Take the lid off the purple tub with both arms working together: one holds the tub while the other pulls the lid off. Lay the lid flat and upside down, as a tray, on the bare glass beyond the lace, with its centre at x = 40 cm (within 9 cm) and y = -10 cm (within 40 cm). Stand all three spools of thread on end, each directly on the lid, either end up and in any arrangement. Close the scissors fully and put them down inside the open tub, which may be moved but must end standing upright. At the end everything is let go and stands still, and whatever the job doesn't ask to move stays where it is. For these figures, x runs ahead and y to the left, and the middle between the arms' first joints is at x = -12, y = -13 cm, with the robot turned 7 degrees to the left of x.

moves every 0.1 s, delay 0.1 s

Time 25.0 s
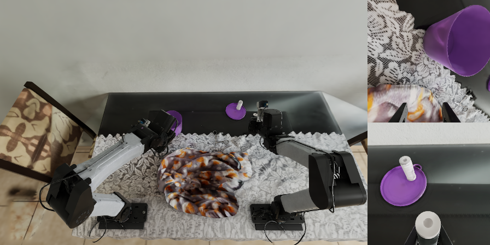C559 R578698375497559581600503501022 L473689342514590541561459568040

R468450545540488503490 L417509449468470500500
R469453542539489504490 L422510461468473500500
R474475534531491503490 L428509479471475498500
R478492527524493503490 L434505493476477496500
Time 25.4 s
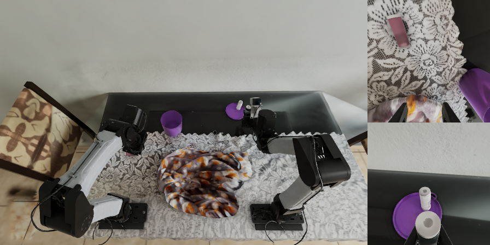C559 R571697386489539592599502511022 L446690337506598521528478593040

R484498519516496502490 L455517497483486493500
R488497515512497501490 L476530496488494491500
R490482514512498502490 L494531486489500492500
R492474514513498502490 L501526481489501494500
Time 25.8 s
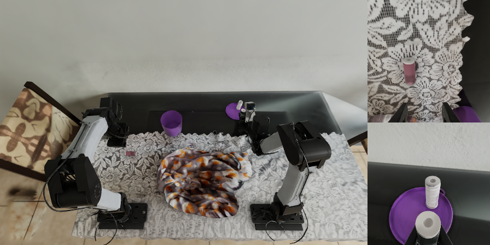C559 R569707388486537592599501514022 L429696343508599510507490599040

R492472512513498502490 L502515479491501497500
R492474511512498502490 L502508479492501498500
R492476510511498501490 L502505478492501499500
R492478510510498501490 L502505478492501499500
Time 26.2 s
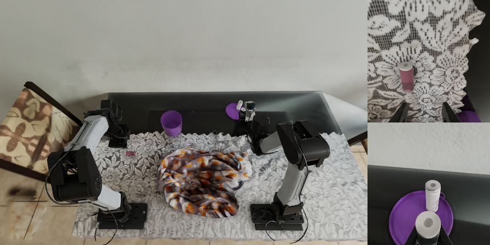C559 R569706389486534593599501514022 L429700344512599508507491599040

R493480509509498501490 L502505477491501499500
R495484506507499501490 L501505477491501500500
R497490503504499501490 L501504479492501500500
R499495501 L501502483494501500500
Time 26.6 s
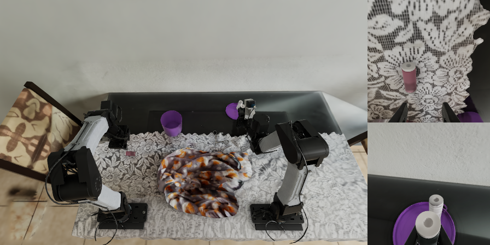C559 R567701392484527595599501516022 L429701342512599506507493600040

L501500488496501500500
L500498494
L500498498
L499497500
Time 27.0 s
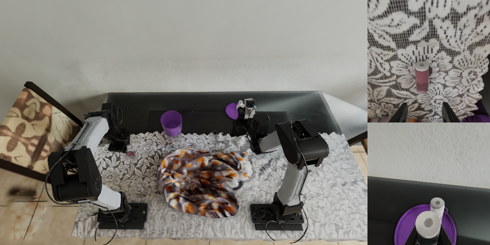C559 R567700392484526595599501517022 L430701338513599500508499600040

L499498501
L499498501
L499499502
hold
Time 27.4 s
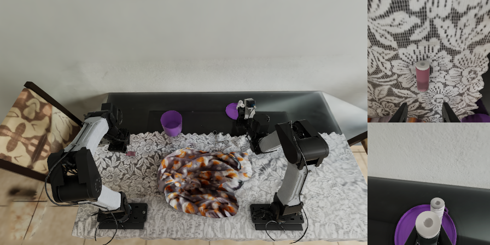C559 R567700392484526595599501517022 L430701338513599501508498600040

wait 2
R500505502502500500490 L500508503502502495500
R500509505503500500490 L501515506504504490500
R500517505 L500526504504504488500
R501521503501500500490 L500534503503503487500
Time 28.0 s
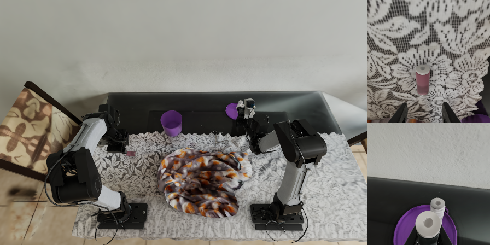C559 R567702393484525595599501517022 L428703338516599502509497600040

R501517501 L502535501501502490496
R501511500501500500490 L502532502501501494500
R500504500501500500514 L504523503501501496500
R501502500 L505516502500501497500
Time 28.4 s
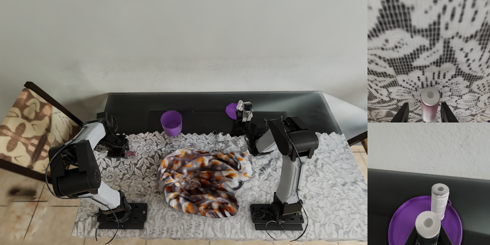C559 R566708393483527595599501517022 L427713336523597500509498600038

R501504500500500500514 L504512502
R501506499499501500500 L504511501
R502496494 L504509501500500497479
R504485490497501499500 L504507501500500497479
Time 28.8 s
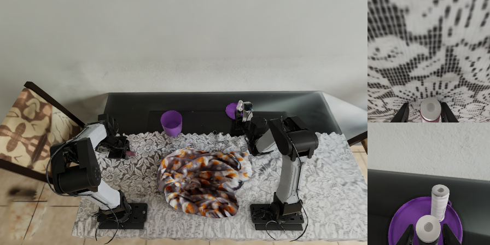C559 R566708393483526595599501517035 L427715336523597500510498600033

R507476480496501499500 L505506500499500497472
R508467473496501499500 L505506498498500497480
R514473469492502498500 L505487500499501497481
R519485468487502496500 L505468501500501497481
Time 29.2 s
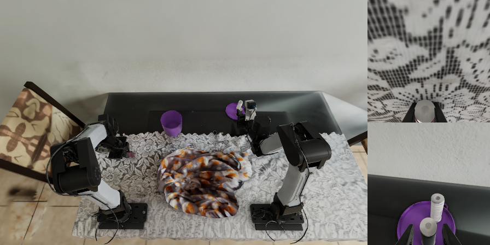C559 R567698388483526595599501517035 L427716336523597500510498599020

R522492477483503495500 L511461526506510499481
R524495485481504495500 L517460551513518501490
R523498489479503494500 L525472577521527504490
R523497491479503495500 L531484589524532506490
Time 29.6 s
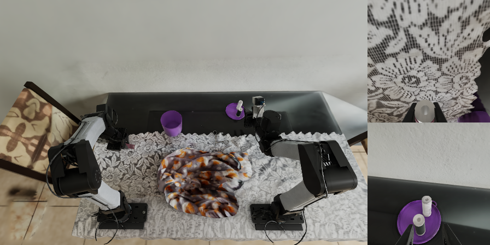C559 R573688384487535593599500514035 L429704346522597507520489597020

R522498489478503495500 L534492591525533507490
R521501487476502495500 L535490595528534507490
R520502486475502495500 L542487593530534508490
R521500485474502496500 L548485592531535508490
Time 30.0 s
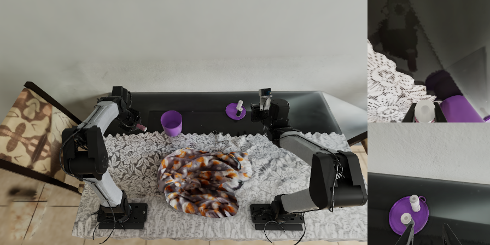C559 R579682384492549587599498511035 L441701370522595521551470581020

R523492487477503497500 L558485586532535508490
R525484489480503498500 L564485583533535508490
R521482495487503498500 L571484576534535508490
R516484500492502499500 L576482573535535508490
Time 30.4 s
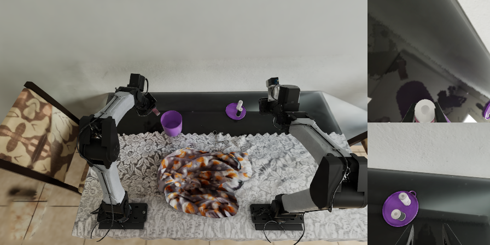C559 R587674385496562579600497507035 L459697393527588538576456548020

R508498497493501499500 L582480565537534507490
R504508496494500500500 L586478560538533507490
R502513495494500500500 L591476551539532506490
R502511496495500500500 L594473546540531505490
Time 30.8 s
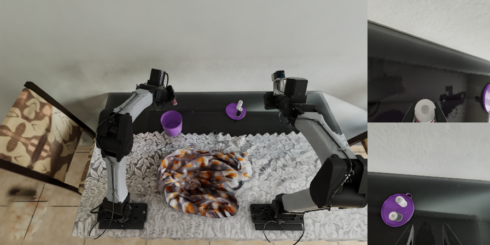C559 R589669386497563577600497506035 L484695407538577551588453506020

R502510497496500500500 L597471536542530504490
R502509497496500500500 L599469529543530503490
R502507498 L601468516545529502490
R502504499 L601466507547528501490
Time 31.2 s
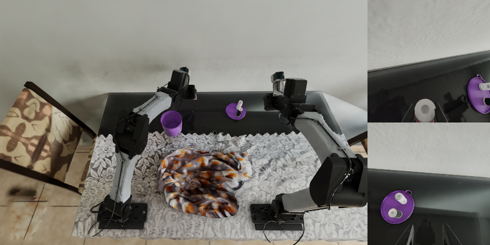C559 R589671385497566575600497506035 L512692412553561559585462464020

L597473491545527500490
L593480481543526500490
R500498501 L586485476540524498490
R500497501 L579492473537522498490
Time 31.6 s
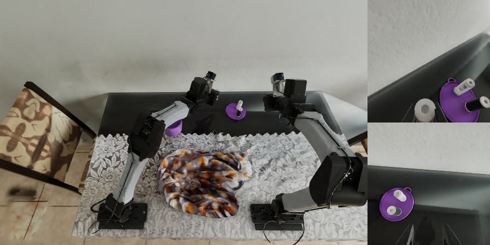C559 R590672385497567574600498506035 L540688406569541560570482431020

L559512480527516497490
L542526488518511496490
L525525496511507496490
L516518501507504496490
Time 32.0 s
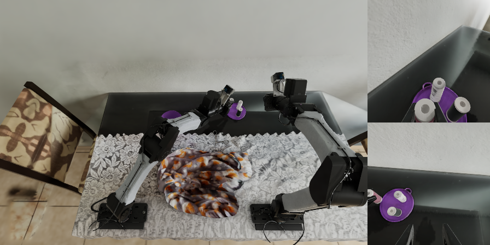C559 R590672385497567574600498506035 L556698398577532555559497419020

L513498502507504494490
L513484503509504493490
L513480503509503492490
L512482502508503493490
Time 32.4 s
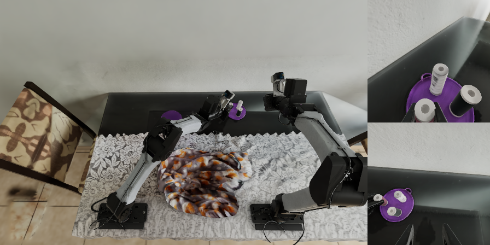C559 R590672385497567574600498506035 L557704398577534555559498419020

L511485501507503493490
L511486501507503494490
L510488500506503494490
L508492499504503496490
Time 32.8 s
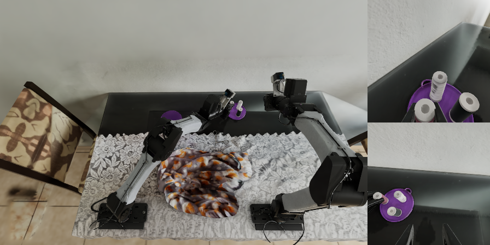C559 R590672385497567574600498506035 L558701399578529555558499418020

L504496499503502498490
L502497500
L501497500
hold
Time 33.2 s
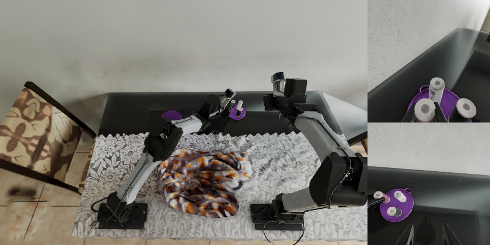C559 R590672385497567574600498506035 L559700399580525554556500417020

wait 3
L500504498500500500490
L499506496500500499490
L499511496
L499518495
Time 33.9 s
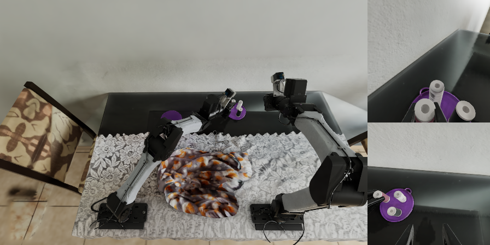C559 R590672385497567574600498506035 L559699399580523555556501417020

L499522495497500501490
L498523494496500502490
L498519495497500502514
L499514495497500502505
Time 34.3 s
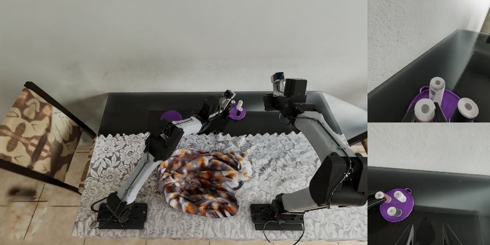C559 R590672385497567574600498506035 L559701399580523555556501417020

L499514495497500502517
L498515495497500502509
L495499493497499502507
L492483492
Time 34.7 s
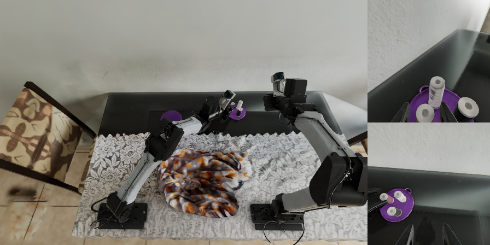C559 R590672385497567574600498506035 L559702399580523555556501417036

L482471487497499502500
L474453484497499502500
L469450473491497506500
L466460464485496511500
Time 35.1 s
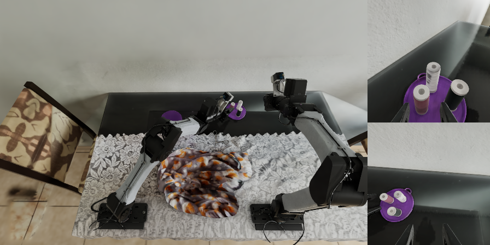C559 R590672385497567574600498506035 L555701394579530553556499417036

L467480458478495516507
L469499455473495520507
L470511455471494522508
L471515451470494523505
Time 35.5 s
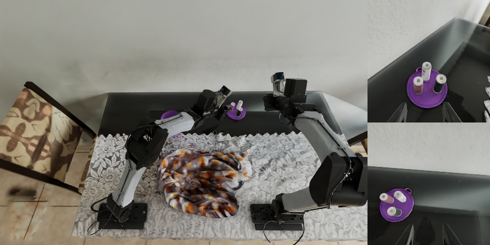C559 R590672385497567574600498506035 L547689385574545550558494419043

L471509451472494524507
L470499453475494523500
L468500453476493524505
L465508452475493526500
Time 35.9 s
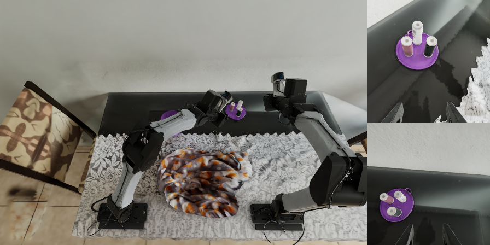C559 R590672385497567574600498506035 L542693374560571537562488422051

L464509450475493528500
L463508449476493529500
L461510449476494530500
L458516447476494532500
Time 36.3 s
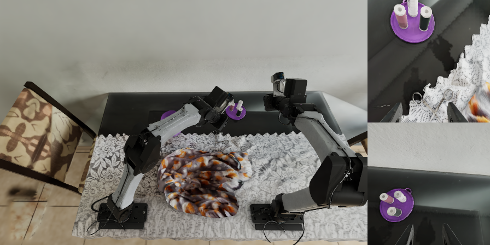C559 R590672385497567574600498506035 L538689364544586526567488426052

L457517447476494533500
L458513448477494533500
L471511458483495528500
L483512467489496522500
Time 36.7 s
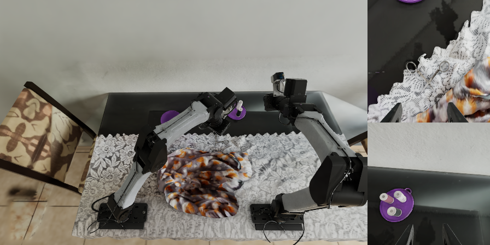C559 R590672385497567574600498506035 L534691354524596512571491430052

L496520486498497512500
L506526502505498503500
L499525503505498502500
L492520500503497504500
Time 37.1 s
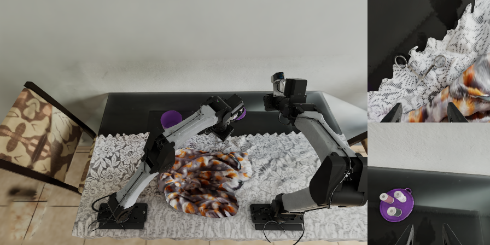C559 R590672385497567574600498506035 L536698350516598509571495430053

L491502498503497503500
L492491498503497502500
L491488497502498502500
L490488495501498503500
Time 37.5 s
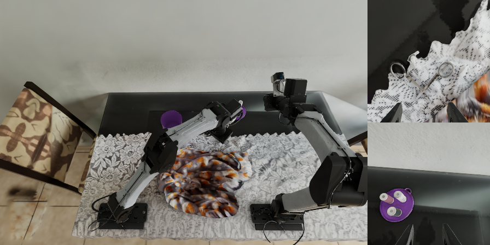C559 R590672385497567574600498506035 L536704352516598511571496430053

L489488494501498503500
L489488494501498503500
L489489494500498503500
L493491495
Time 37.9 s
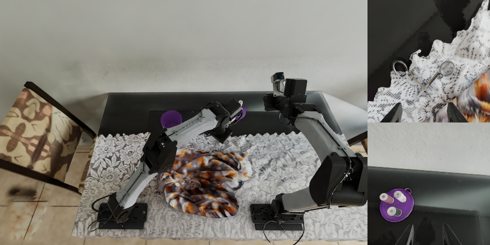C559 R590672385497567574600498506035 L535702351515598512572497431053

L494497496
L496501496
L498502498
hold
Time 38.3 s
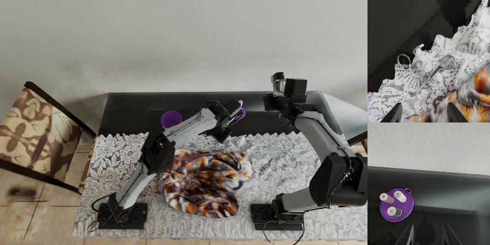C559 R590672385497567574600498506035 L534700350513598512573498431053

hold
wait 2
L505511504502500498500
L510521507504500496500
L509532506503500496500
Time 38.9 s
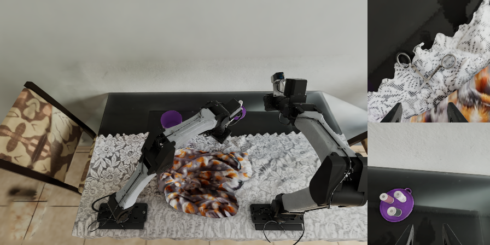C559 R590672385497567574600498506035 L533702350513599512573499432053

L509535506504500495500
L507532504503500496500
L504530503502500498500
L505520504502500497500
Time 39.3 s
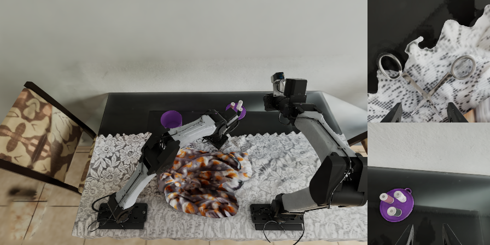C559 R590672385497567574600498506035 L532715349511599511573499431053

L505517504
L504517503501500498495
L503518502500500499495
L503520502499500500488
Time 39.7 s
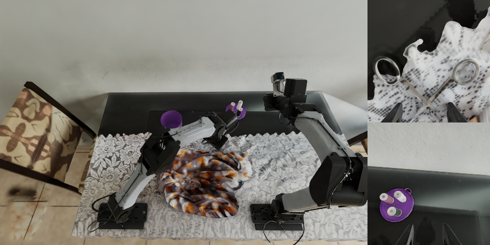C559 R590672385497567574600498506035 L533716349513598513573499431050

L502521500498500500490
L502521499498500500480
L501522499498500501485
L500522498497500501485
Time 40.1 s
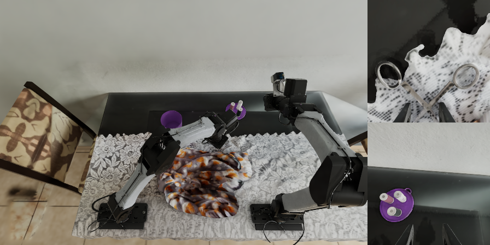C559 R590672385497567574600498506035 L533716350514598515573500432029

L500522497497500501492
L502522498497500500490
L503522499498500500493
L505520501502500495500
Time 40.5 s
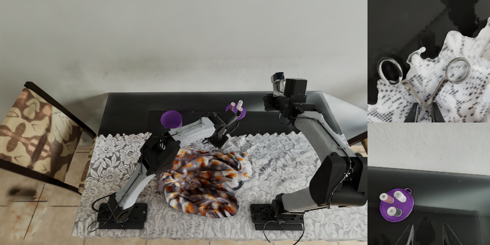C559 R590672385497567574600498506035 L533716351514598516573501432015

L506518502507500492500
L506517502510500489500
L507517503511500489500
L507516504512500488500
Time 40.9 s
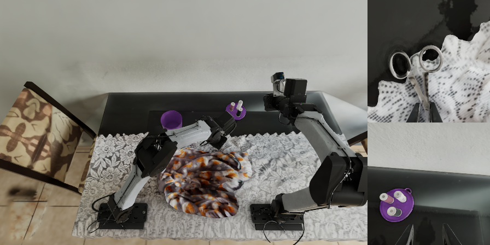C559 R590672385497567574600498506035 L534715351522595524573500432013

L508515505513501488500
L506515503512501489500
L504516502511501490500
L501518500507501495487
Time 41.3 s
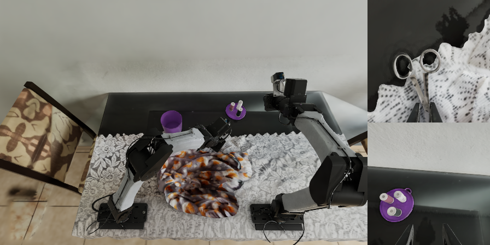C559 R590672385497567574600498506035 L535715352535587536573498432013

L498519497502501499487
L496521495498501502492
L494522493497501504492
L491510491495501507492
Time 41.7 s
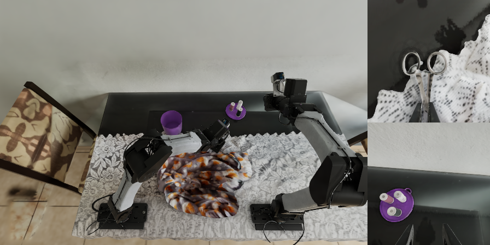C559 R590672385497567574600498506035 L536715353540582541573498432009

L488499490493502510492
L478480493495507516492
L470461499498511520492
L450447506503522529492
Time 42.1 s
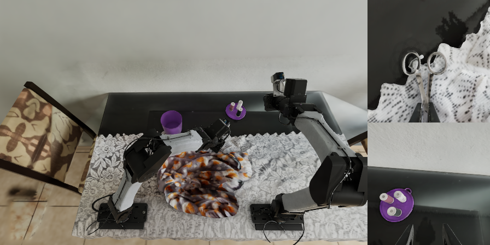C559 R590672385497567574600498506035 L534714351534587536572501430009

L434436515508532535492
L421433521508537539492
L415436520506540542492
L416443515500542543492
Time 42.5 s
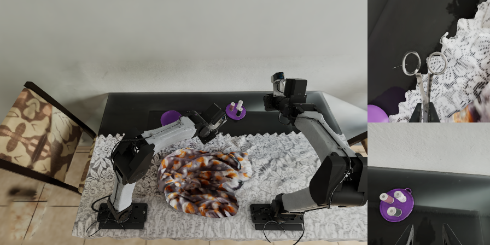C559 R590672385497567574600498506035 L518696356517592536547524415009

L416448510495543544492
L418449508490544542492
L419450506486544541492
L428455509486540536492
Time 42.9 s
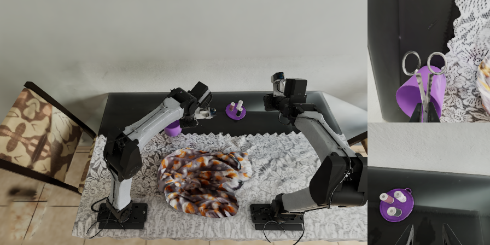C559 R590672385497567574600498506035 L496678363496594535502535406009

L436464512485535532492
L456494510485524524492
L471519507485514518492
L484531500486507513492
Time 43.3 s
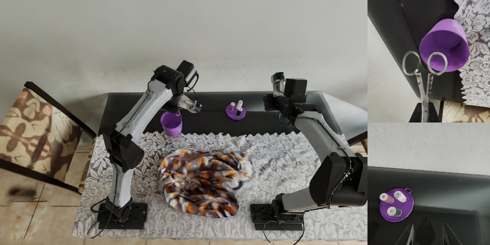C559 R590672385497567574600498506035 L480666370481593532468525409009

L491529500489503508492
L494518500493502505492
L494509499496501503492
L494507499497501502492
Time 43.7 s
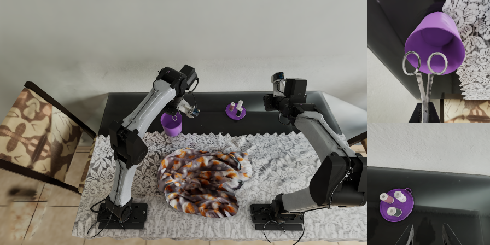C559 R590672385497567574600498506035 L479673370476594525463515408009

L494506499497501502492
L495505500498500502492
L496502502
L496502502
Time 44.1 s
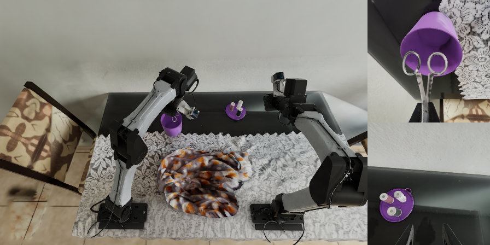C559 R590672385497567574600498506035 L478674370475594524462513408009

L496502502
L497502501
L499502501
hold
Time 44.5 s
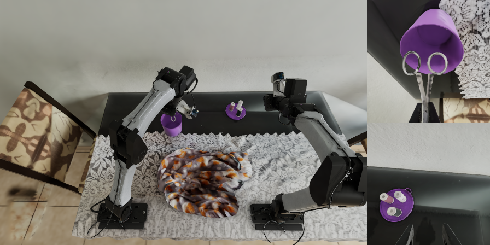C559 R590672385497567574600498506035 L477674370474594524463513408009

hold
hold
L500497500
L500497500
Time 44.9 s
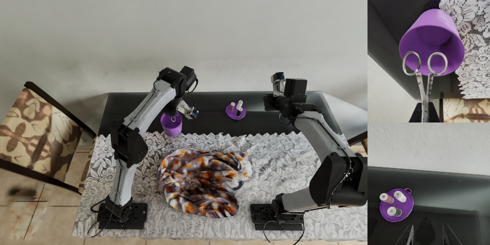C559 R590672385497567574600498506035 L478675371473594523463512408009

hold
hold
hold
hold
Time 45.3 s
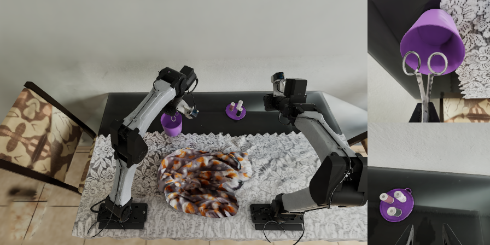C559 R590672385497567574600498506036 L478675371474594523463512408009

hold
L502510502
L504521505501501499492
L503537503498501500492
L503545503497500500492
L504543505498500500492
L504545505497500500492
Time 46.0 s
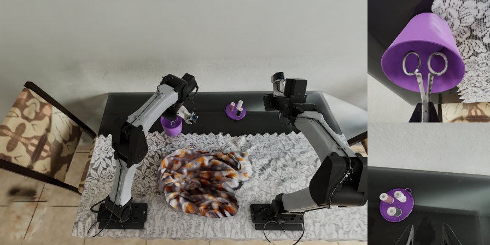C559 R590672385497567574600498506036 L477685370471594519462507408009

L503544504496500500492
L502542501495500501492
L501531500496500500492
L501522499496500500492
